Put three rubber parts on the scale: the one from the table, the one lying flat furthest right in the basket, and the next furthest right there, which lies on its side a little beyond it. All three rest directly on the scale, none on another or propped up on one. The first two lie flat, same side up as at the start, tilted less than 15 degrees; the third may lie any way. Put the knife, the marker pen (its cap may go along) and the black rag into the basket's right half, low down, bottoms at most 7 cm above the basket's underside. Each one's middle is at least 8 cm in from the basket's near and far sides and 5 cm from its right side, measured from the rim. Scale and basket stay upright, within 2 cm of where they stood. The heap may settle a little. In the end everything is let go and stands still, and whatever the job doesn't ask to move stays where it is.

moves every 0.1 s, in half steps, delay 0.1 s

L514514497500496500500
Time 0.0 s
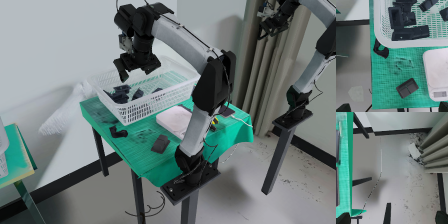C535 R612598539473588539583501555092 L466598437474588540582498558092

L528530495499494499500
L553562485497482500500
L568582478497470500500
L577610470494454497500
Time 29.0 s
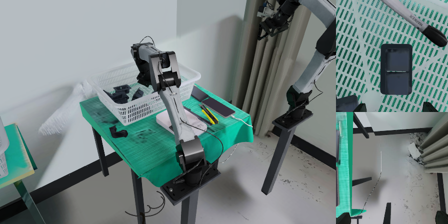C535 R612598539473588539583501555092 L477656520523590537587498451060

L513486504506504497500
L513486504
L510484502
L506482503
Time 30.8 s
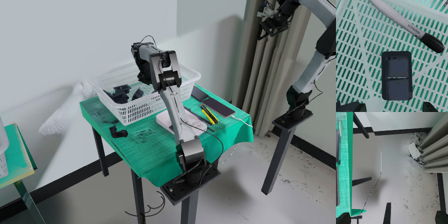C535 R612598539473588539583501555092 L479654523523588542586502449060

L514580512489500497500
L508582503487498496500
L504580501487496496500
L504574501487496496500
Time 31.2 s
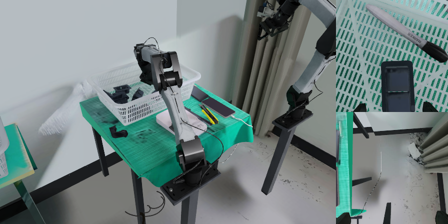C535 R612598539473588539583501555092 L480657525523587543586503448060

L507578502486498497500
L508580503486498497500
L507574504489498497500
L504568507489496497500
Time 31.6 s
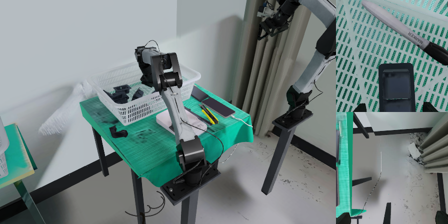C535 R612598539473588539583501555092 L482661526524587542585501448060

L504566504489496497500
L503564503489496497500
L500552503492498500500
L500544503492498500500
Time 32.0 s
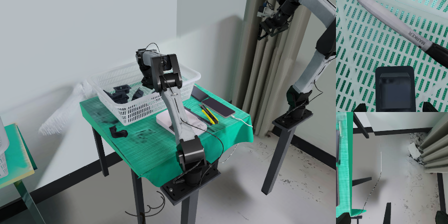C535 R612598539473588539583501555092 L482664526525588541586500448060

L499544501492498500500
L499544501492498500500
L499544501492498500500
L499540499492498500500
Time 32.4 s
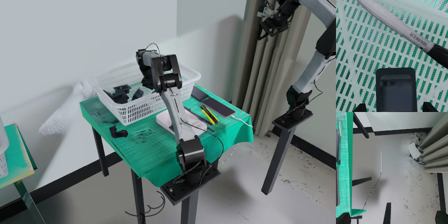C535 R612598539473588539583501555092 L482666527525588540586499448060

L499524499
L497506500
L499496501
hold
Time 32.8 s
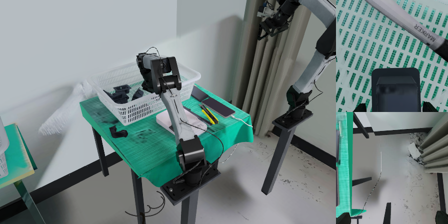C535 R612598539473588539583501555092 L482669527524589538586498449060

hold
hold
L500500500500500500460
L500500500500500500460
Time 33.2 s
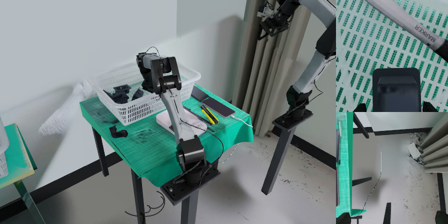C535 R612598539473588539583501555092 L482669527524589538586498449038

L500498500500500500462
L499498499500500500467
L499494501503500500467
L497490506504500501467
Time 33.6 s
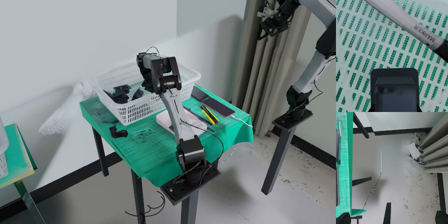C535 R612598539473588539583501555092 L482669527524589538586498449034

L496464507
L496440510507500502490
L499408504508492503490
L504394493504482501490
L516358473503470500490
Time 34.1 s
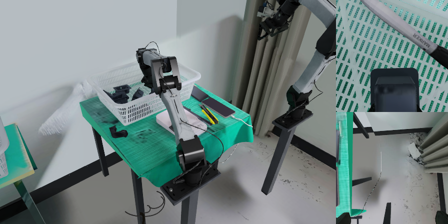C535 R612598539473588539583501555092 L482664526524590537587497451034

L523310469508460503490
L539290448513450504490
L551312423508444503490
L562362398501436501490
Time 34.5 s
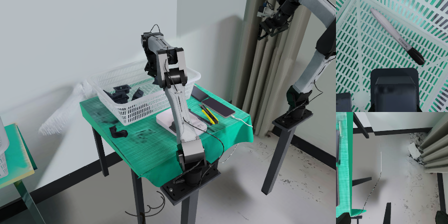C535 R612598539473588539583501555092 L489636518514590542596498471034

L565398386497432500490
L570432374497426500490
L571448367501422501490
L570480362504420504490
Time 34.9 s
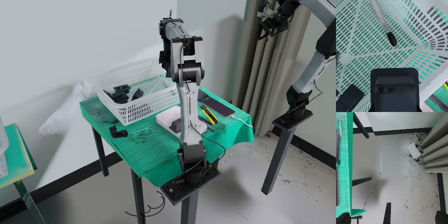C535 R612598539473588539583501555092 L504624499502591541600498500034

L564506362507420504490
L546550380507422504490
L530578401507424504490
L505610434507428504490
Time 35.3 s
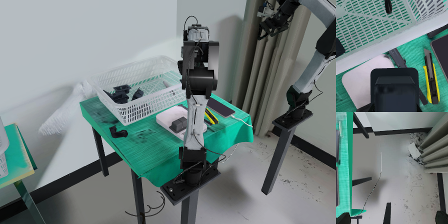C535 R612598539473588539583501555092 L517628481489591540596500527034

L491628456507434504490
L475622474506444506490
L471614484503452506490
L473602490500464506490
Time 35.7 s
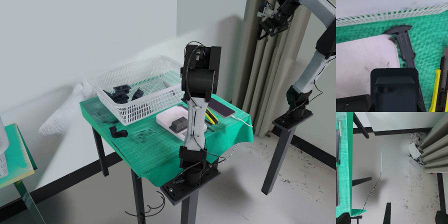C535 R612598539473588539583501555092 L519650476477590538583498556034

L478592486498474507490
L482564484498484507490
L483546483498490507490
L485528484498494507490
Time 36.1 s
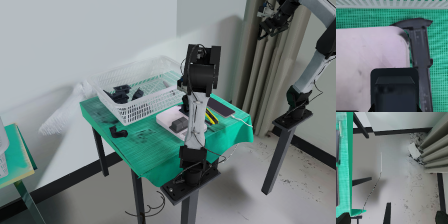C535 R612598539473588539583501555092 L518661476473590535577498564034

L486518486498496507490
L486514486498498507490
L486512486498498507490
L487512484497498506490
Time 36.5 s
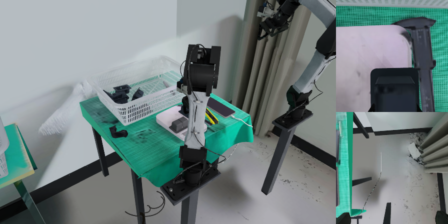C535 R612598539473588539583501555092 L518662476473589535577498564034

L486512486497498506490
L489508489497498506490
L492504494
L496500499
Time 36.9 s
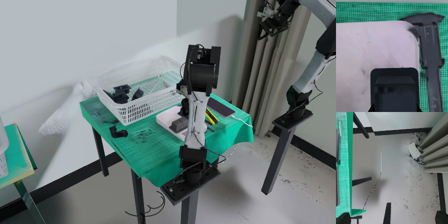C535 R612598539473588539583501555092 L516663475470589534576501565034

hold
hold
hold
L501494501503500500517
L501488507504500499517
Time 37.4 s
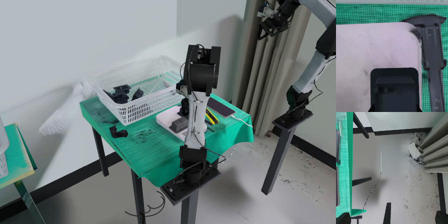C535 R612598539473588539583501555092 L516663474470589534576501565035

L504462510507500499514
L507434513511500497500
L497412503513502499500
L489392500518504499500
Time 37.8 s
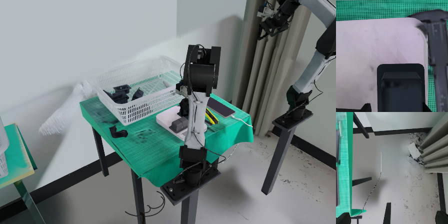C535 R612598539473588539583501555092 L515661472469590532576503565049

L454396470521508505500
L422408445522514512500
L392438415521518519500
L385464405521526524500
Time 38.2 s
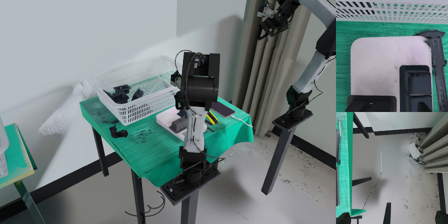C535 R612598539473588539583501555092 L507648466467585542576497565049

L388488405519532526500
L397500408519538526500
L413512425518544524500
L430516442518550521500
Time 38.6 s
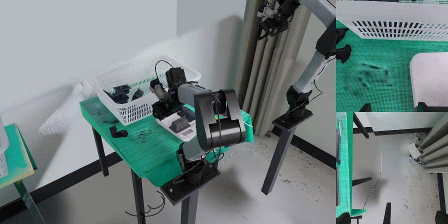C535 R612598539473588539583501555092 L480646446456570556577498564049

L441520460518554519500
L447520471522558517500
L439524484527558516500
L434528489529560516500
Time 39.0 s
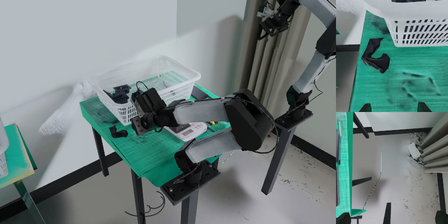C535 R612598539473588539583501555092 L461650435454559566582500557049

L442538506528556512500
L449532522530550513500
L467510538525540515500
L477494542521530513500
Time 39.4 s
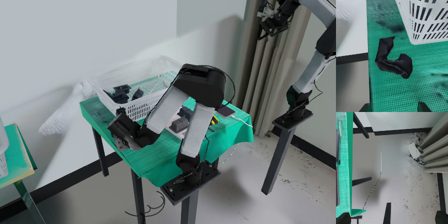C535 R612598539473588539583501555092 L450663433466553578590496543049

L488478534517522512500
L493474524514516509500
L494470520511514509500
L494470517511512509500
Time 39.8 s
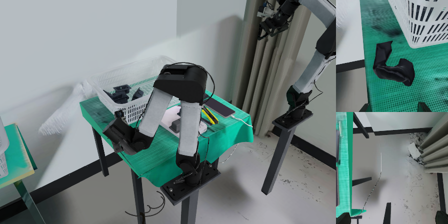C535 R612598539473588539583501555092 L449664435468550581592496539049

L494472517508512509500
L493474515508512509500
L496478513507510507500
L500486508506506503500
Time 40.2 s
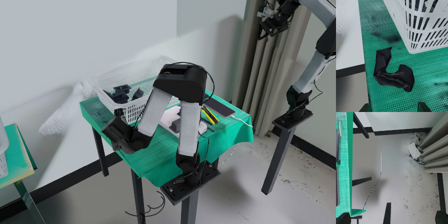C535 R612598539473588539583501555092 L448661437469546583593498536049

L501494504
L499496501
hold
hold
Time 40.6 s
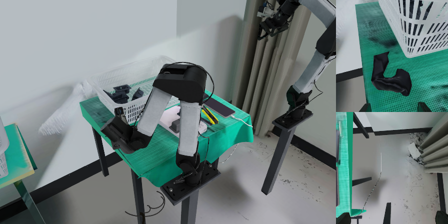C535 R612598539473588539583501555092 L448660438471544585594497534049

hold
hold
L490516510499504499540
L484530518499510499540
L483540528499508499520
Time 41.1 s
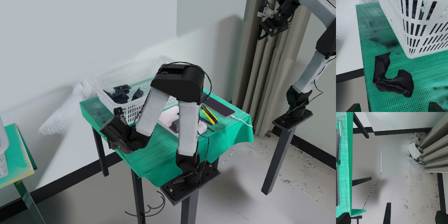C535 R612598539473588539583501555092 L446662439472545585594497533089

L490536535499506501500
L495530530
L493528524
L488524517497496494500
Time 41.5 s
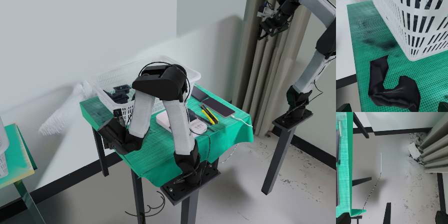C535 R612598539473588539583501555092 L445667444475543587596500527091

L488522514497494494500
L489518511497494494500
L491518511497494494500
L490516510499494496500
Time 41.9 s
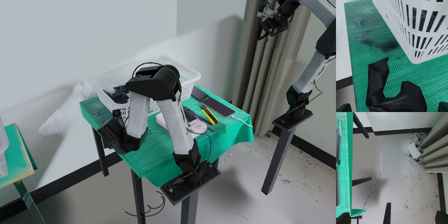C535 R612598539473588539583501555092 L443669447476544587596500527091

L491518508497494494500
L493518507497494494500
L494512506497494494500
L497510500497494494500
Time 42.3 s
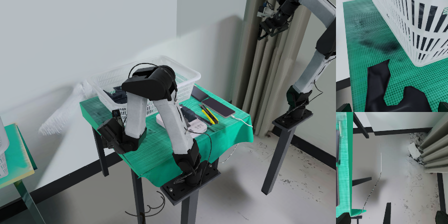C535 R612598539473588539583501555092 L442670449476543587596499527091

L497508497497494497500
L497508497497494497500
L499508496497494494500
L500510497497494494500
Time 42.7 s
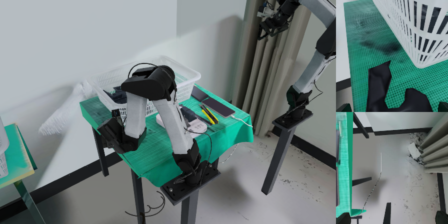C535 R612598539473588539583501555092 L442670449475543587596500528091

L500508497499496496500
L503508497
L503504497
hold
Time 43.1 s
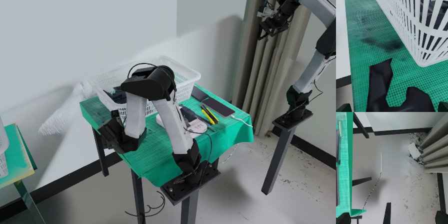C535 R612598539473588539583501555092 L442671449474545586596498530091

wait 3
L504502499
L504502499
L504502499
L504502499
hold
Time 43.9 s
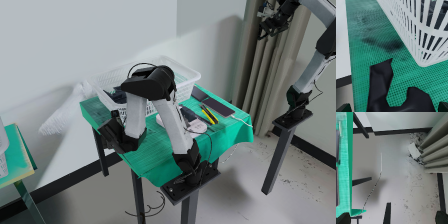C535 R612598539473588539583501555092 L442671449474544586595498530091

hold
hold
hold
L500500500500500500460
L500500500500500500460
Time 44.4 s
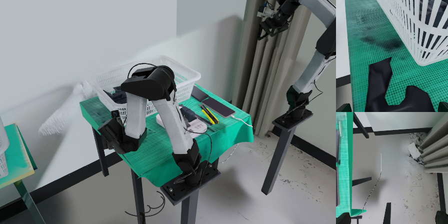C535 R612598539473588539583501555092 L442671449474545586595498530080

L500498500500500500460
L500498500500500500460
L500498500500500500460
L501498499500500500460
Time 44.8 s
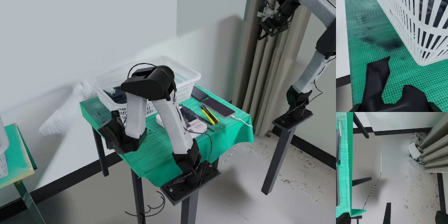C535 R612598539473588539583501555092 L442671449474545586595498530066

L506488486
L512478472
L505446453
L491416442
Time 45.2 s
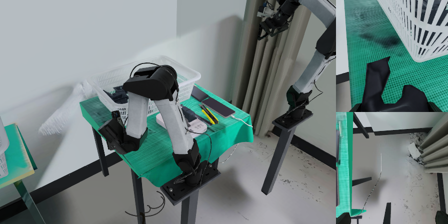C535 R612598539473588539583501555092 L444671446476547585595494530066

L472372449503504514490
L455340463505508523490
L448314489507504530490
L452312508505500528490
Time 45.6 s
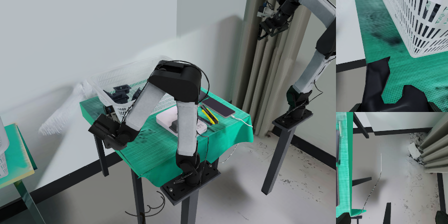C535 R612598539473588539583501555092 L443656437477550583594488533066

L477336542504494521490
L492358569501488516490
L517398603500478506490
L524424622500468500490
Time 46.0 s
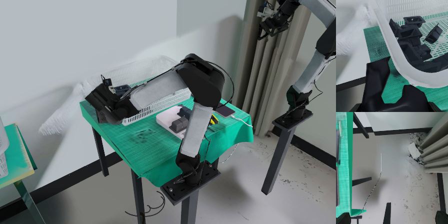C535 R612598539473588539583501555092 L443631448473547584595499532066

L525452632500458497490
L519470629500450497490
L512484627499444496490
L505502626496440493490
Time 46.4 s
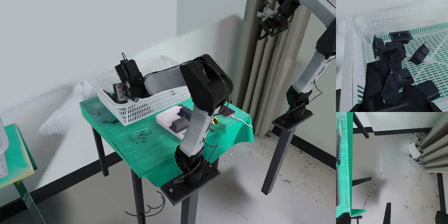C535 R612598539473588539583501555092 L455629474466549580592498539066

L501512627494438494490
L500510629496440496490
L500514629494442497490
L504522627493444496490
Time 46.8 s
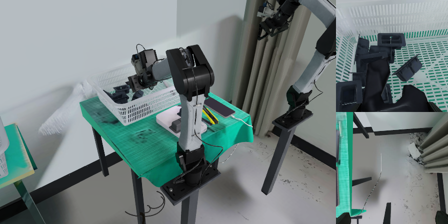C535 R612598539473588539583501555092 L462637498455559567582499557066

L505530629496446496490
L507534630497450497490
L505540623500454497490
L507546619501458499490
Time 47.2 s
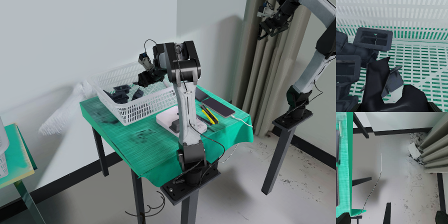C535 R612598539473588539583501555092 L467648520447568550570502571066

L503550600504464499490
L499552585506470500490
L495548558507476502490
L492542541508482503490
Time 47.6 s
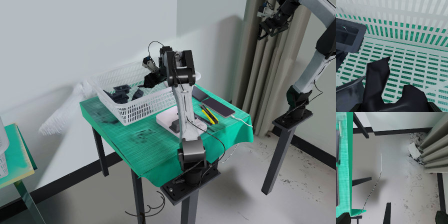C535 R612598539473588539583501555092 L470660534443571542562503579066

L491528523507486504490
L491518514506490506490
L491506508506492506490
L493504507503494506490
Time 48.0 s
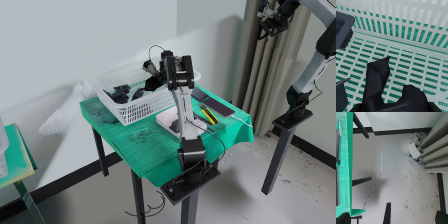C535 R612598539473588539583501555092 L470665537441570541558501582066

L493504504501496504490
L493504504500496506490
L493504504500496506490
L493504504501496504490
L494502503
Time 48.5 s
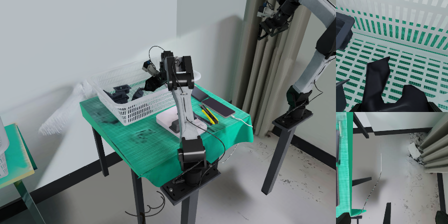C535 R612598539473588539583501555092 L470665538440569541557501582066

L496502501
L496502501
hold
hold
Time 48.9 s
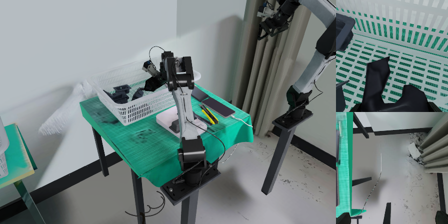C535 R612598539473588539583501555092 L469666538439568541556501583066

hold
hold
L500498500500500500518
L501494499500500500518
L503470492500500500515
